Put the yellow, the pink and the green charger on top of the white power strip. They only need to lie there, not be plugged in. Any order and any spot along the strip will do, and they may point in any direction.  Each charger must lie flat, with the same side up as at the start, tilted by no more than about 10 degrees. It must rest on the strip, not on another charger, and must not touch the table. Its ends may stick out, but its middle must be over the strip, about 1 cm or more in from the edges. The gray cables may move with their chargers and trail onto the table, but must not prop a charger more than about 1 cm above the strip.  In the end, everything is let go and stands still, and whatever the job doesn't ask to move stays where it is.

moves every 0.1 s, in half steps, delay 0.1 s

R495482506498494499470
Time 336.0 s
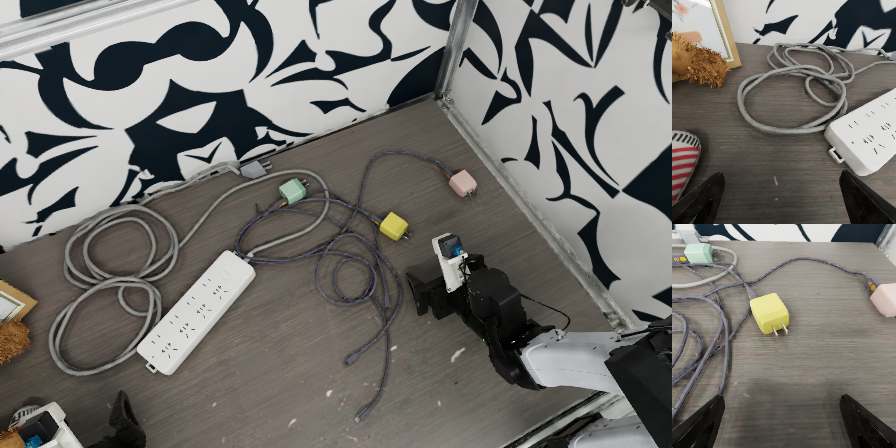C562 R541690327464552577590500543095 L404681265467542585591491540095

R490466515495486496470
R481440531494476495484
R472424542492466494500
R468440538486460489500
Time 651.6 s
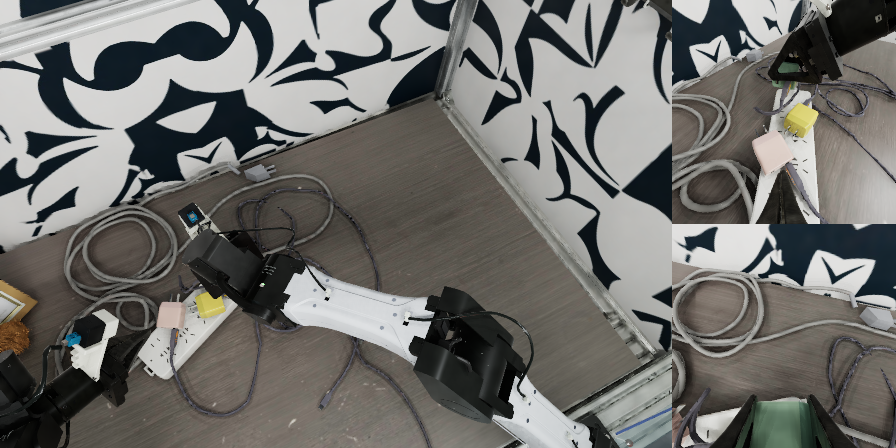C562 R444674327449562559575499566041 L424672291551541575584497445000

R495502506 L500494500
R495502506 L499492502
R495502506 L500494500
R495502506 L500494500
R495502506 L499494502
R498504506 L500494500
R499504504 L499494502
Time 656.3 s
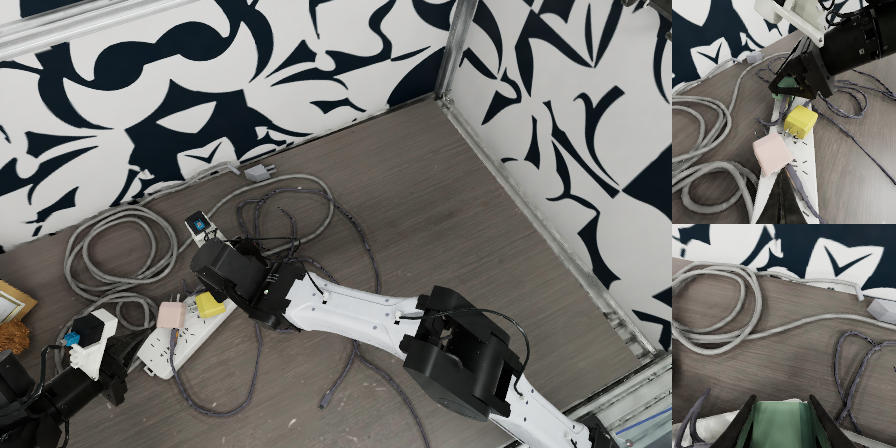C562 R444681328448561560576500565041 L424671291551541576584497445000

R506506499
R504504501
R504504501
R502504501500498497490
R499504502500494497490
R498504503500492497490
R495504503500488497490
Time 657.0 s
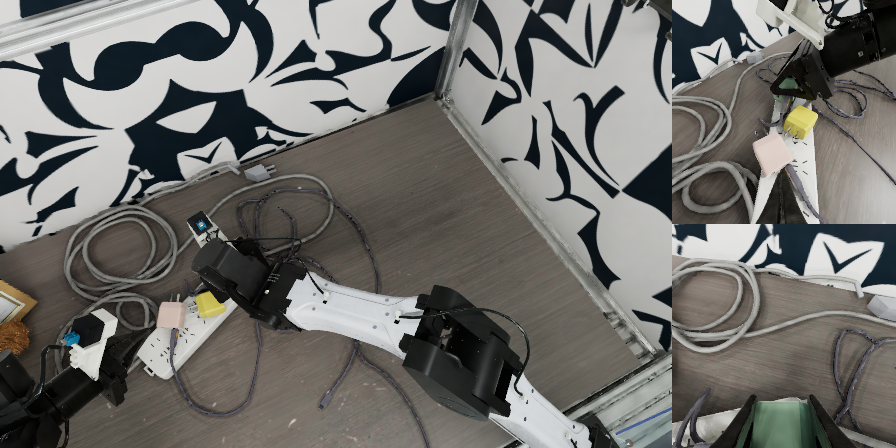C562 R444681328449562560576500565041 L424671291551541576584497445000

R492502501501490498490
R491498498501490498490
R491496495502492501490
R491492495502494501490
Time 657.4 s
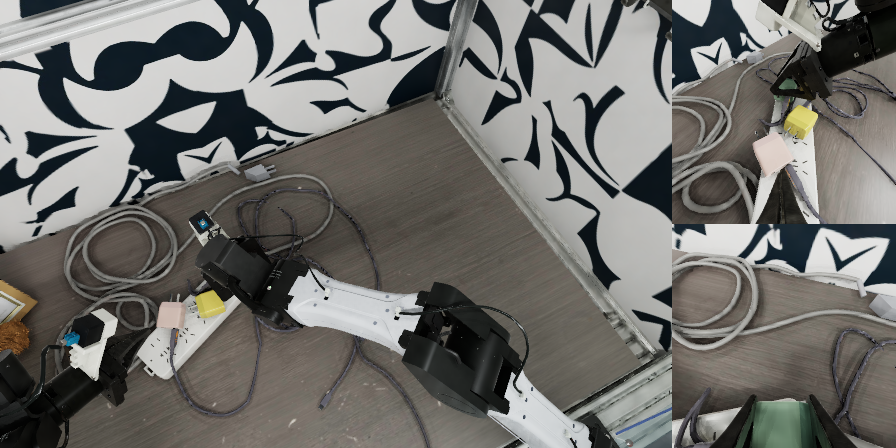C562 R445682329448563558574499567041 L424671291551541576584497445000

R491492495
R491492495
R492492497
R492492497
R492492497
R491492498
R491492498
R491492498
R493492499
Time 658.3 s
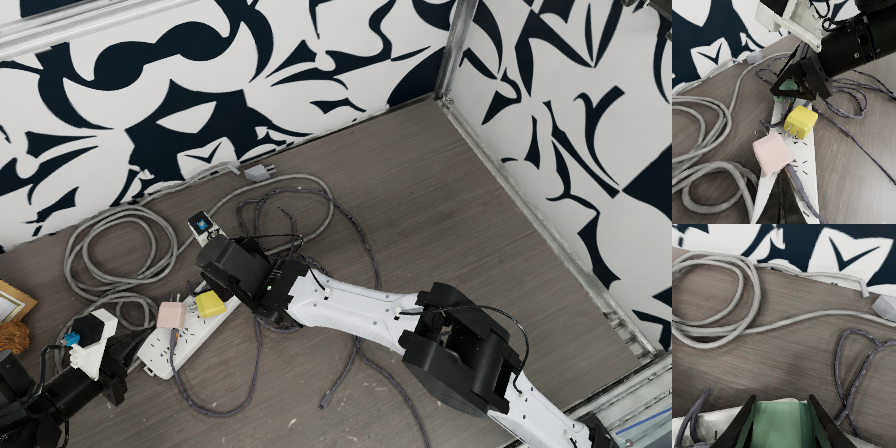C562 R444683328447563557573499568041 L424671291551541576584497445000

R493492499
R493492499
R493492499
R493492499
R493492499
R493492499
R493492499
R494492501
R494492501
R494492501
R494492501
R494492501
R493494502
R492498501
R490502503
R492502504
R493502502
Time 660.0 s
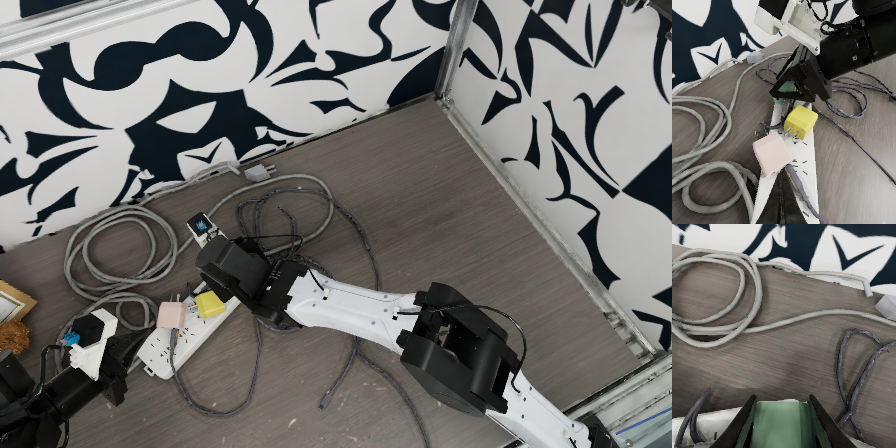C562 R444683329447563557573499569041 L424671291551541576584497445000

R496506502
R496508502
R497512500
R500516500
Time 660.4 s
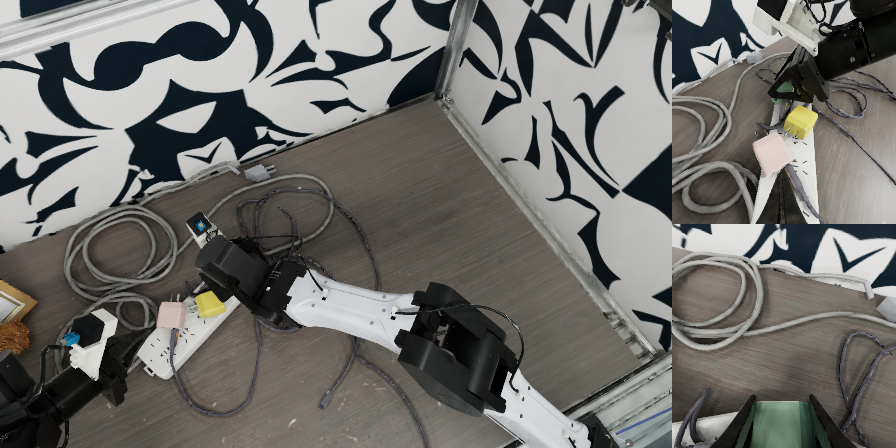C562 R443683329446562557573500569041 L424671291551541576584497445000

R500518500
R501522498
R504526498
R505528497
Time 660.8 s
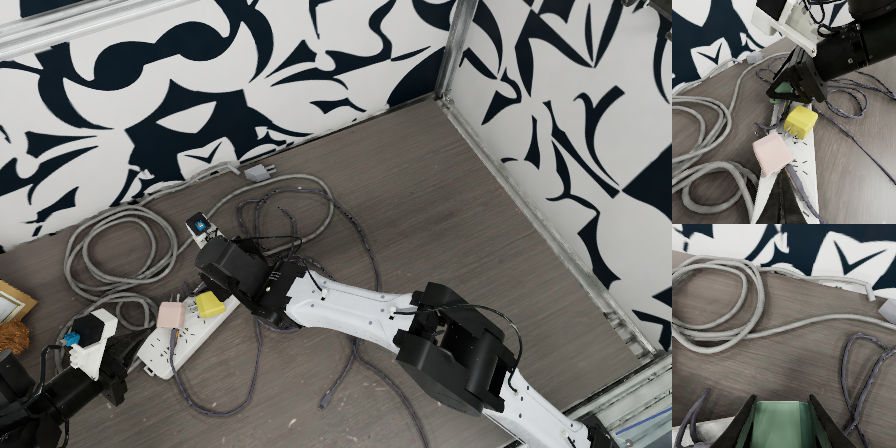C562 R442683329445560558573500569041 L424671291551541576584497445000

R505532497
R508532496497500495490
R509532495497500495490
R511534496496500492490
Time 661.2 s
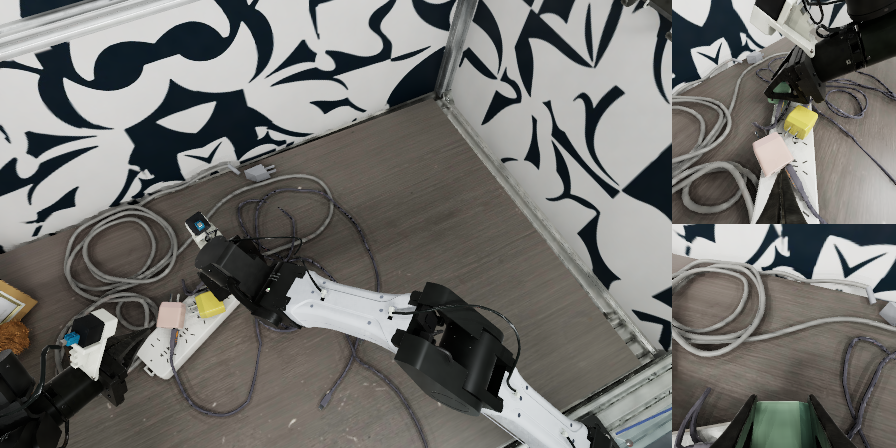C562 R442683329444559558573501569041 L424671291551541576584497445000

R512532494496500492490
R512532494496500492490
R512534494496500492490
R512532494496500492490
R512532494496500492490
R512534494496500492490
R512534494496500492490
R512532494496500492490
R511534493496500492490
R512534494496500492490
R512534494496500492490
R512534494496500492490
R512532494496500492490
R512534494496500492490
R500500500500500500490
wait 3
R501498498
R501492498
R504492498
R505492497
R507492495
R509492495500502497490
R511492493
R513492493
R515492494
R518492494
R519492492499502494490
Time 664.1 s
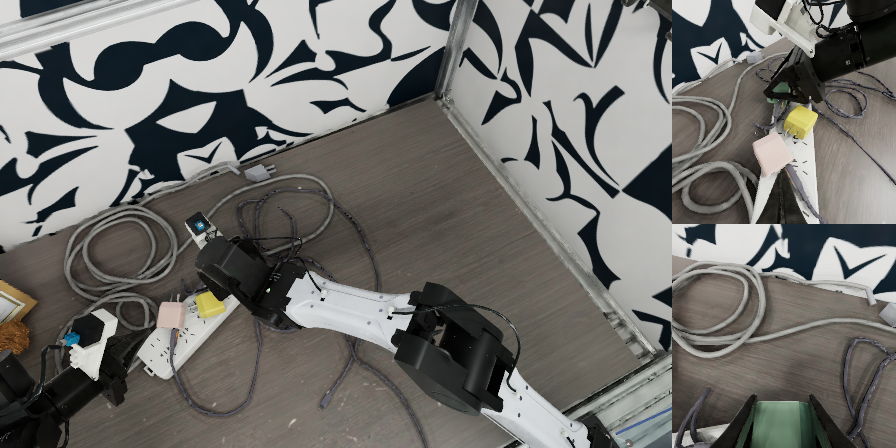C562 R441683330444559558573501569041 L424671291551541576584497445000

R518492494498502493490
R518492494498502493490
R518492494498502493490
R517492491498502493490
R518492494498502493490
R518492494498502493490
R518492494498504493490
R518492494498502493490
R518492494498502493490
R518492494498502493490
R518492494498502493490
R518492494498502493490
R518492494498502493490
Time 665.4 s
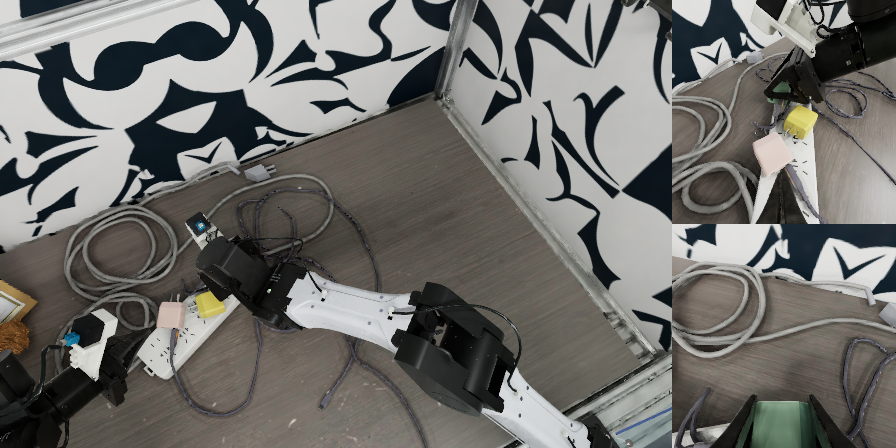C562 R442683329444558558573501569041 L424671291551541576584497445000

R518492494498502493490
R517492495498502493490
R517492495499504494490
R517492495
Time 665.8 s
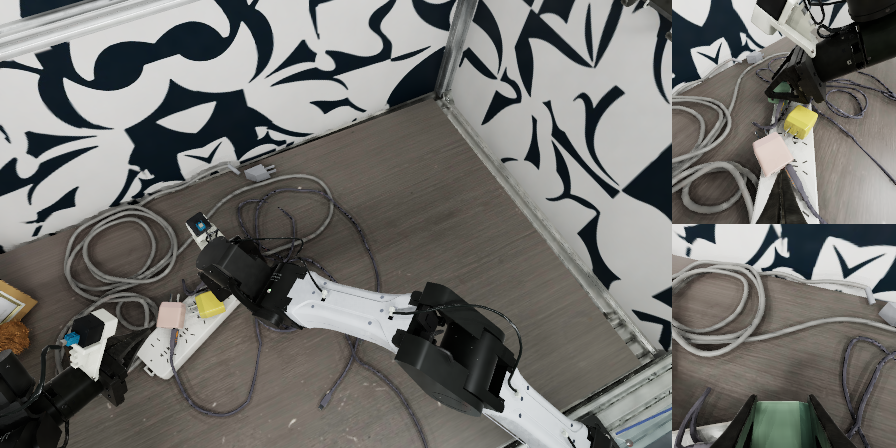C562 R442683329444559559573501569041 L424671291551541576584497445000

R517492495
R515492497
R514492495
R514492495
R514492495
R514492495
R514492495
R514492495
R510492497
R504492498
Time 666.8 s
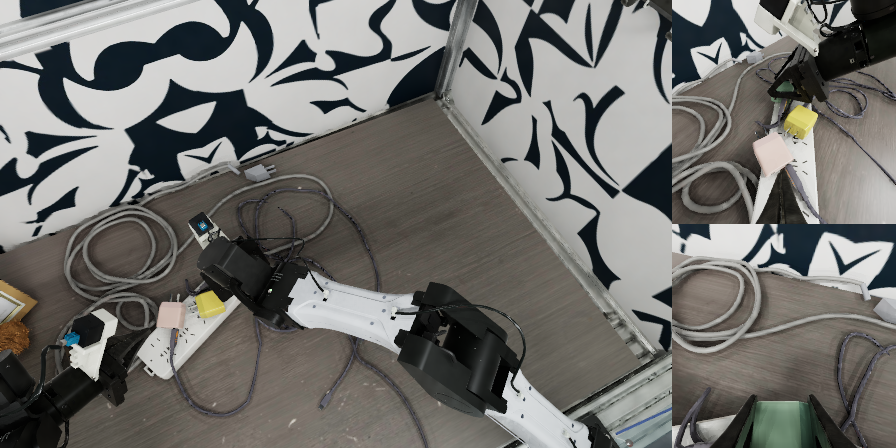C562 R444683329446561559574500568041 L424671291551541576584497445000

R500492497
R500492497
R500492497500500500514
R500492497500500500511
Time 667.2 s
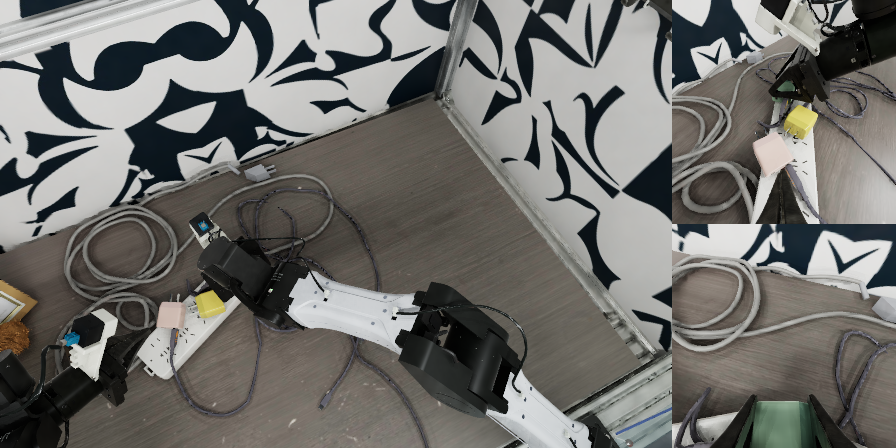C562 R444683329447561559574500568041 L424671291551541576584497445000

R498492499500500500510
R497492498
R497490498
R495490496
R495490496
R497492498
R495490496
R494490498
R497492498
R495490496
R495490496
R495490496
R495490496
R494492498
R494492498
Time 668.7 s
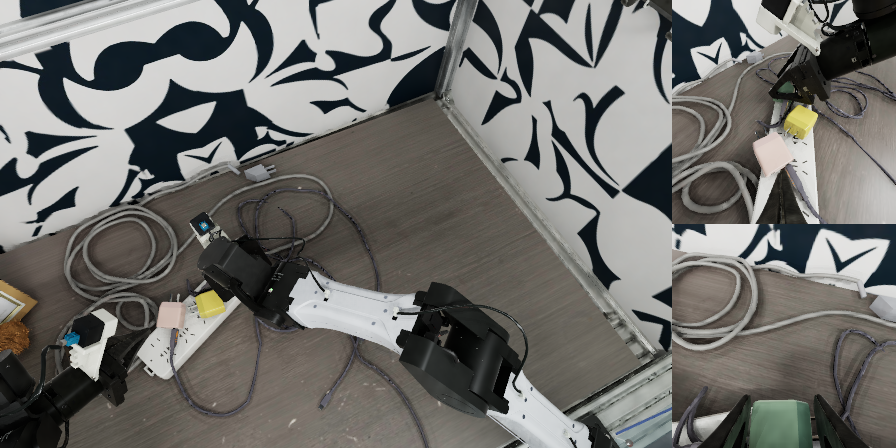C562 R445683329448561559574499567052 L424671291551541576584497445000

R494492498
R494490498
R494492498
R494490498
R494492498
R494490498
R494492498
R494492498
R494490498
R494490498
R494490498
R494490498
R494492498
R494492498
R494492498
R494492498
R493482499500498503505 L497492495499500502540
R491472498500498503505 L494486488498500503540
R491462498 L492478484496500505540
R490452500 L491466483496502505517
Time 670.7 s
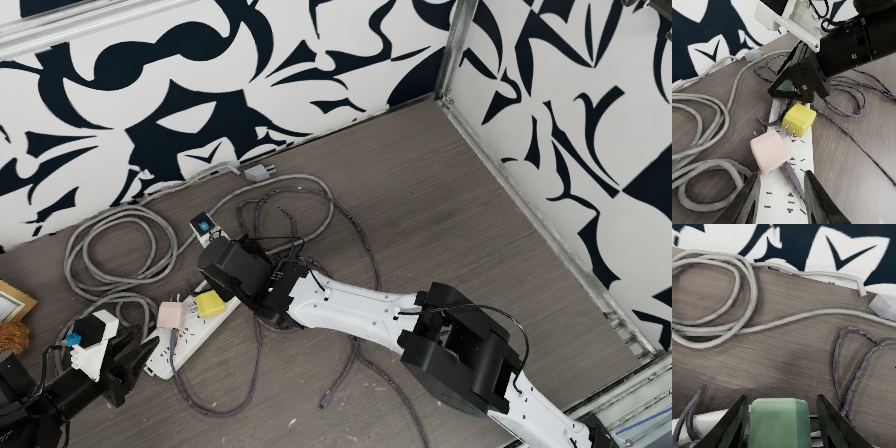C562 R445683329449563558574498567056 L425672290552543574583495445045

R492426497504498508500 L485454483499500507509
R495400493504496511500 L482448484500500510500
R504402488506494515500 L484448482500500510500
R512414484509490517500 L484450482498500509500
